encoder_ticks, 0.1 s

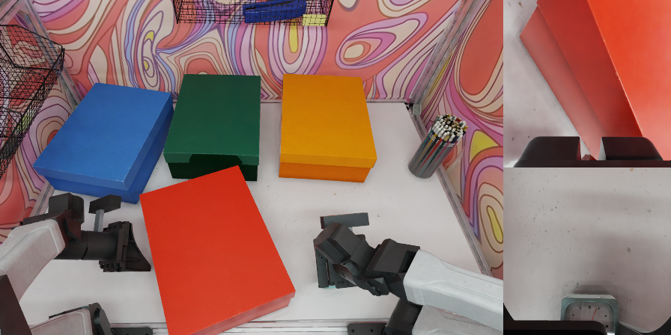R joints 51 54 24 -37 20 41, 134 -194 31, 50 6 -86, 10 -100 -1, 59. L joints 15 68 29 -46 45 19, 149 233 55, 24 -66 -71, -20 -75 63, 0. Camera -110 3 768, 60 -1 -80, -2 -100 1
2623,2668,2318,1632,2281,2513,59,2224,2817,2374,1525,2555,2265,0

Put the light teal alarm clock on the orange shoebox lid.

2598,2685,2435,1553,2270,2490,46,2224,2817,2374,1525,2555,2265,0
